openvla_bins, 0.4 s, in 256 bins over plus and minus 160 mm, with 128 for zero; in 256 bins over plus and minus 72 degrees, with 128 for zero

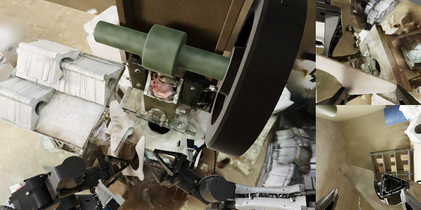R -14 148 639, -84 -55 2, -29 46 84, 89. L -109 198 706, 78 -7 62, -43 66 62, 66. Camera 895, 1 -45 -90

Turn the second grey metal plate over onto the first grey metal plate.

128 128 128 128 128 129 242 126 133 135 125 123 130 151
